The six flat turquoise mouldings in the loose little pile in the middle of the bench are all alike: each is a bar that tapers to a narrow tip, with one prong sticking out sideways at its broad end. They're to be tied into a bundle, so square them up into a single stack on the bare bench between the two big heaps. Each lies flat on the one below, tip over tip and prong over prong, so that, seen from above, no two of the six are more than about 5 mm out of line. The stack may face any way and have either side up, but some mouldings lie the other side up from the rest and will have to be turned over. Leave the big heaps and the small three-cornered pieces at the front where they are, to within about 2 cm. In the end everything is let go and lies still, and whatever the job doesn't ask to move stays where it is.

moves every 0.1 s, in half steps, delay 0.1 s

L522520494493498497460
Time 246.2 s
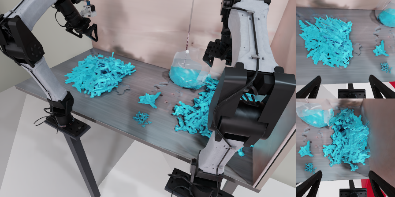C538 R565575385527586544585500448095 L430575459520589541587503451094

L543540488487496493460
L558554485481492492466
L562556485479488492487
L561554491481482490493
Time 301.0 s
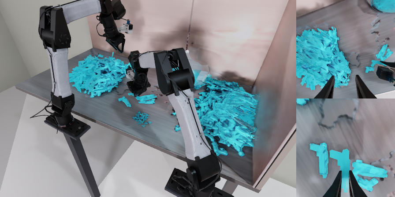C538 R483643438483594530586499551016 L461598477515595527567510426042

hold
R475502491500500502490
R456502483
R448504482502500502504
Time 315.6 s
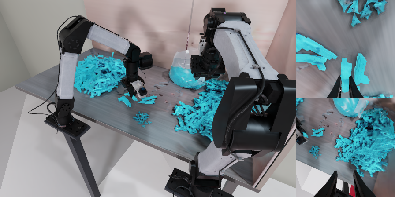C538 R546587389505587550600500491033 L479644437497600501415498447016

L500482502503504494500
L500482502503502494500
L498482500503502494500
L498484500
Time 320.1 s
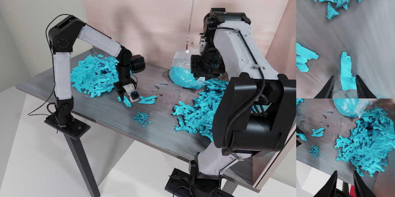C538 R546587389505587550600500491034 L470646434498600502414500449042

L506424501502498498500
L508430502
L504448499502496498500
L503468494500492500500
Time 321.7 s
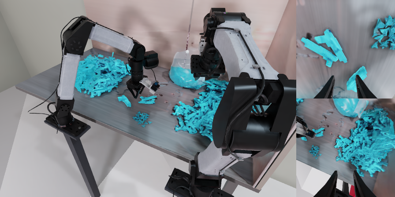C538 R546587389505587550600500491034 L487641435497600503454501411042

L534496494500460498500
L529494495500464498500
L533496496500464498500
L525496495500474498500
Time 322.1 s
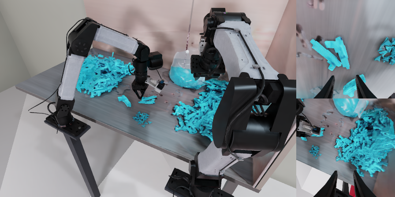C538 R546587389505587550600500491034 L492642435497600503474502403042

L523496494498478498500
L523494494498478498500
L527494495500478498500
L528496493500476498500
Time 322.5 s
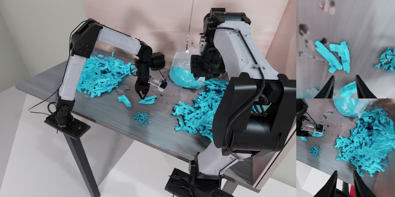C538 R546587389505587550600500491034 L494643435497600502483502401042

L526496493498478498500
L520494494498484498500
L515494495500490498500
L511492494498494498500
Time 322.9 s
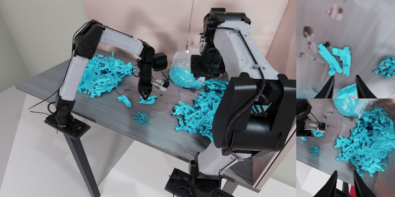C538 R546587389505587550600500491034 L496643435496600502492502400042

L511492494
L511492496
L511492496
L511494496
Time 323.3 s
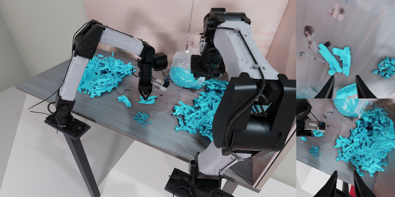C538 R546587389505587550600500491034 L496643435496600502494502400042

L507498495
L503500496
hold
hold
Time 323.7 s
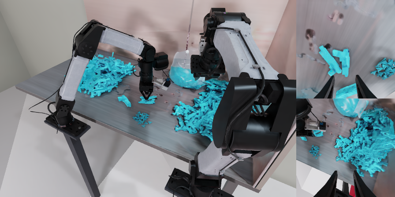C538 R546587389505587550600500491034 L497642434497600501494501400042

hold
L511498514502484500485
L523498529502468500485
L533496541500456500491
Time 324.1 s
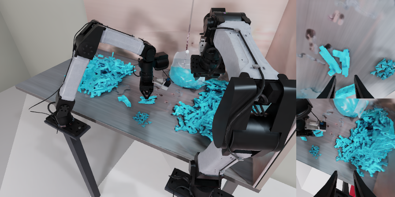C538 R546587389505587550600500491034 L499642435497600501497501400032

L531498543500452500500
L514498535500460502500
L506498532499464504500
L503498525499468504500
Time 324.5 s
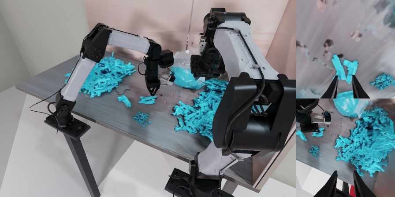C538 R546587389505587550600500491034 L505642440498600501516502401028

L507498526500470502500
L503500525500472502500
L500500522500478502500
L502502521500480502500
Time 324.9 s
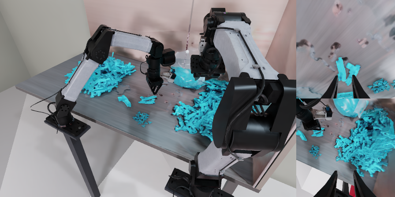C538 R546587389505587550600500491034 L507642443498600501530501405028

L502504521500480502500
L501506518500484502500
L497510516500488502500
L493506513500492502500
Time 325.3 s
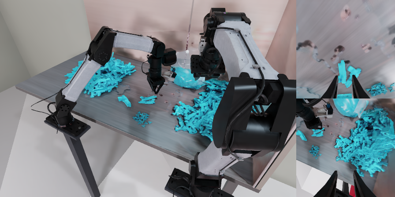C538 R546587389505587550600500491034 L508642444497600500536501407028

L494504511
L496500511
L496500511
L496500511
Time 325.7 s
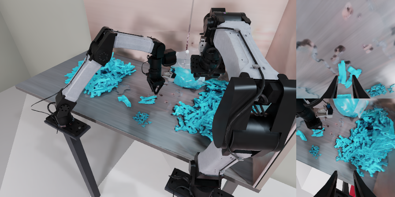C538 R546587389505587550600500491034 L508643444497600500538501407028

L496500511
L496500511
L498500508
L499502504
hold
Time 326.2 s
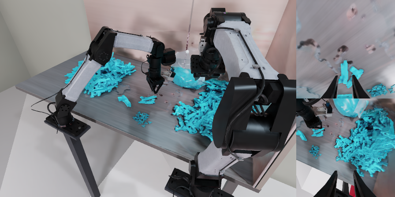C538 R546587389505587550600500491034 L508643446497600500539501408028

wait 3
L500514502
L500526502
L500534502
L498530502
L498528502
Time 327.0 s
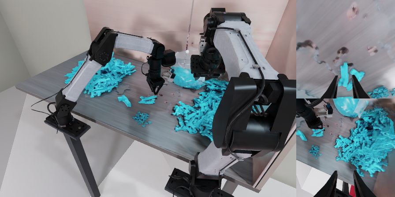C538 R546587389505587550600500491034 L508645446497600500539501408028

L500524502
L498526502
L497528504
L497528504
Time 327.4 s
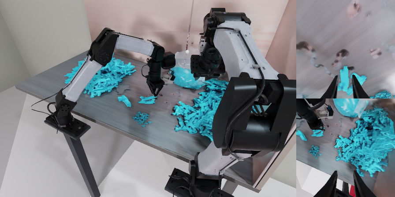C538 R546587389505587550600500491034 L508648446497600500539501408028

L497526504
L498520502
L498514502
L498510502
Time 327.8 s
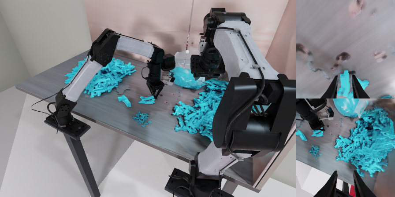C538 R546587389505587550600500491034 L508650446497600500539501408028

L496510501
L496508501
L496504499
L500502500
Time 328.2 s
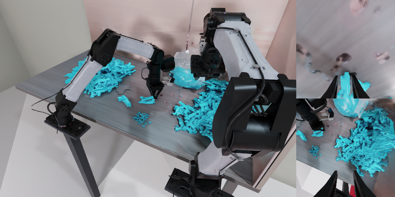C538 R546587389505587550600500491034 L507651446497600500539501408028

hold
hold
hold
R500500500500500500509 L500500500500500500481
R500500500500500500509 L500500500500500500481
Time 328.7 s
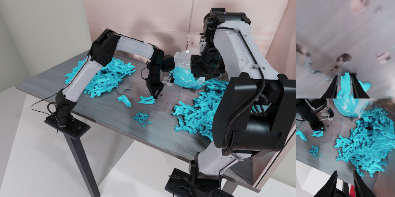C538 R546587389505587550600500491035 L507652446497600500539501408024

R500500500500500500505 L500500500500500500490
L500498500500500500495
L500500500500500500495
L500500500
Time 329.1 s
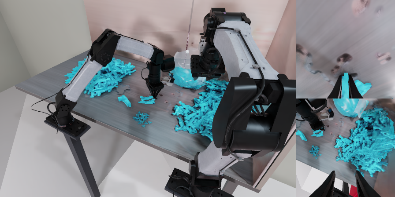C538 R546587389505587550600500491042 L507652447497600500539501408014

R491506513495504513500 L498490500500500500505
R483514525493508525500 L500480500
R477518536489510535500 L500450498501502494500
R472510541491512539500 L501422496502502488500
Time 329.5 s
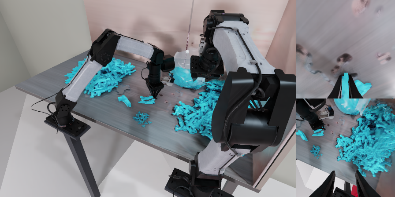C538 R545590391501589546599505489042 L507652446497600500539501408014

R467502543494512542500 L505394495506506477500
R466500540494514544500 L507370493508508467500
R464502538491514545500 L509384494510510459500
R464502540489514545500 L515410495511510455500
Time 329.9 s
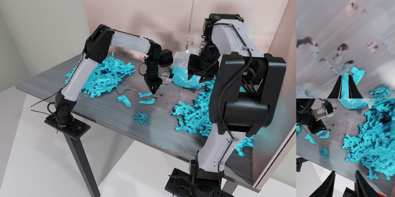C538 R542593397487590541596522482042 L506642445503600502537500407014

R464502540489512545500 L517440495511512455500
R464504538487512544500 L523450496511514453500
R465502536485514546500 L531442498514516446500
R463502536485514546500 L536430501520516441500
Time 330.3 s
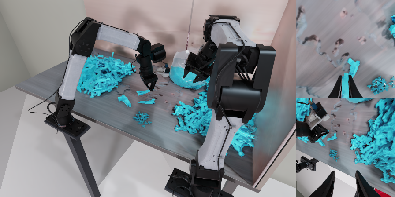C538 R539597404472589536589538474042 L503637443517599503532498405014

R463502534483514546500 L540422502522518437500
R463502532483512546500 L546420505525520434500
R463500534483512546500 L546424505527522434500
R463500532481512545500 L544426504527522434500
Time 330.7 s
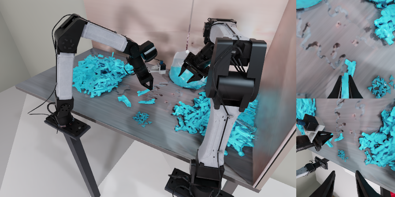C538 R535600411457585531578552464042 L503634441538592508524498403014

R463500532481512545500 L544424502531522435500
R465500534481512545500 L546420503531522433500
R465500532479512545500 L546418503535524433500
R465498534479512545500 L546414503535524433500
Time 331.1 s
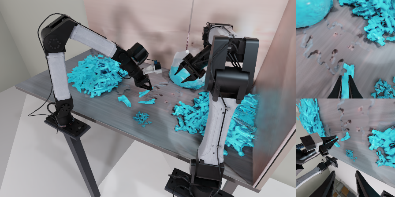C538 R532603417443578527564562455042 L503633439558581511515503401014

R465498534477512545500 L542408502537524434500
R467498532477512545500 L540402502539524432500
R467498532475510544500 L538396501541524433500
R467498532475510546500 L539392499543524433500
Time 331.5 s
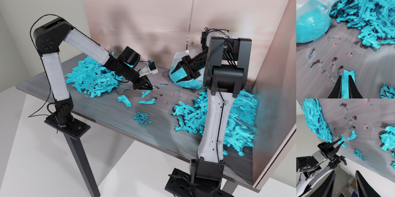C538 R528606423431569523549568445042 L504631437574566514507512401014

R467496532473510546500 L537390497545522435500
R466498528473510546500 L533386496547522436500
R466496528471508545500 L527384495549522436500
R466496528471508545500 L526386493549522436500
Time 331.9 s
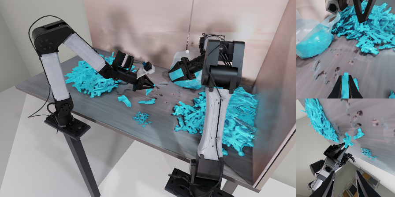C538 R525609429421558520534569436042 L506626436587546515502526403014

R472490519479506535500 L521400496538518448500
R473490515477504534500 L520412494535516454500
R475486516479504533500 L514420492535514458500
R474490517480504531500 L510428490532514459500
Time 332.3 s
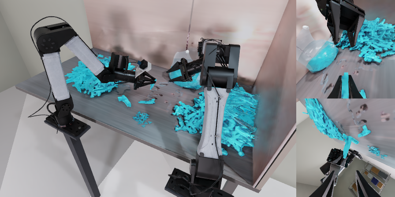C538 R523611435414547518521567428042 L508618436596525514502541409014

R478494506481502525500 L508438491526510468500
R479490504481500523500 L507436493524510470500
R478488508484500521500 L505438493524508470500
R476490508483500523500 L505444493524510470500
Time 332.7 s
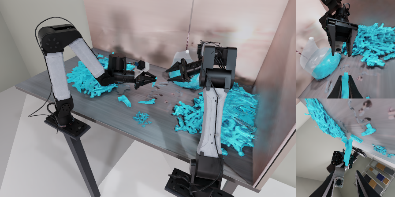C538 R522612437411542518515564425042 L508615435598516512503548413014

R475496505481500525500 L503450493524508472500
R472496507481500525500 L502446492524508472500
R475492503484500519500 L502446492521508476500
R478488498487500516500 L502450492516506481500
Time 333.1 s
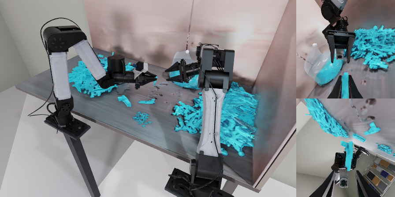C538 R521613439408536517510561421042 L509613434599508510504554416014

R481484494490498512500 L501458494511504484500
R483486495492498511500 L501462494509504485500
R485486495494498511500 L501466496509504487500
R485490495492498509500 L501468496506504489500
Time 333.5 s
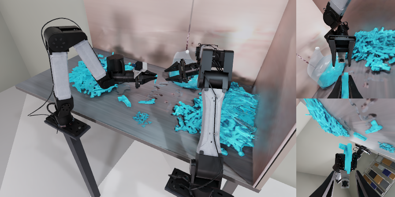C538 R521613439407534516508560420042 L509611434599505510505557418014

R487492495494498509500 L501474496506502491500
R491496496495498505500 L500480498503502493500
R494498497 L500484500503500494500
L500488500
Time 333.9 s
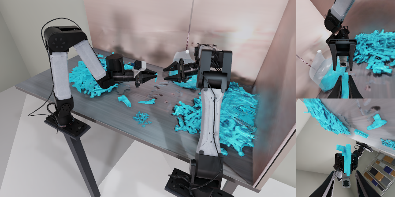C538 R519612438406531514507557418042 L509608433600500508506559419014

L500494500
L500496502
L500496500
L500496500
L500496502
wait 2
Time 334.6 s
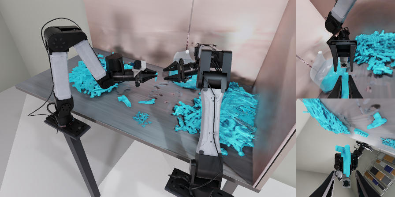C538 R519611438406531514506557418042 L509608433600500508507559419014

hold
hold
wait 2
R488506500
R478508500
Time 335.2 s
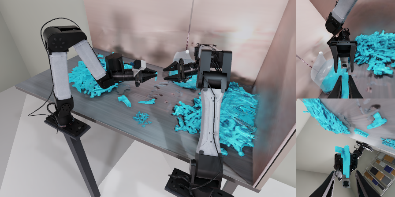C538 R519611438406531514507558418042 L509608433600500508507559420014

R470510498502500498500
R478496500
R483480503507500497500
R489472504509502498500
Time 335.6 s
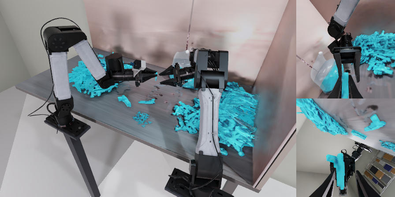C538 R514617438406531512508556417042 L509608433600500508507559420014

R487476502507502497500
R484478499507502497500
R482480499507502497500
R486480499507502497500
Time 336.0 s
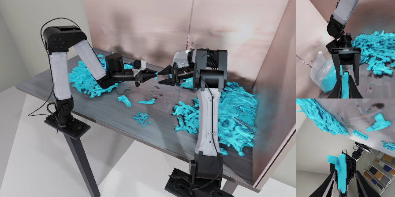C538 R512617438406531512508557418042 L509608433600500508507559419014

R492480500507502497500
R498478500505502497500
R498478498
R499478496
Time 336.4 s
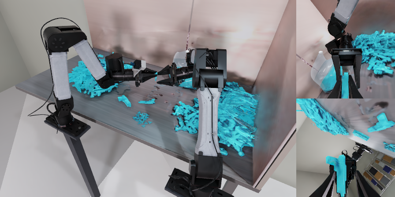C538 R511617439406531513508557419042 L509608434600500509507559419014

R499478496
R499480496
R500488498
hold
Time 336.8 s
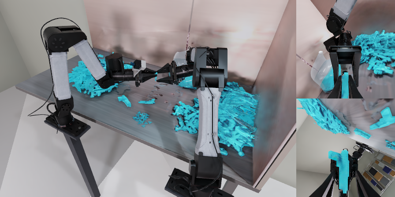C538 R510614438406531513508559420042 L509608434600500509507559419014

R502508500
R502510500
R502506500
R502506500
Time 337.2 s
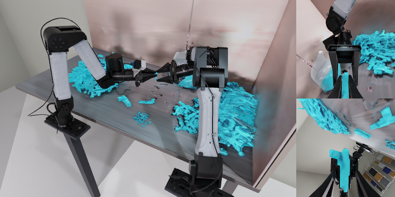C538 R510614438406532514508559420042 L509608434600500509507559419014

R502504500
R502504500
R502504500
R502504500
R502504500
R502504500
R502504500
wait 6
R499506504500500500467
R500508508500500500467
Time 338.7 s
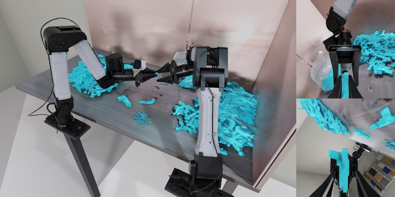C538 R510614438406532513508559419028 L509608434600500509507559419014

R500506508502500500482
R501506506500500500494
R501504506502500500494
R501504506502500500494
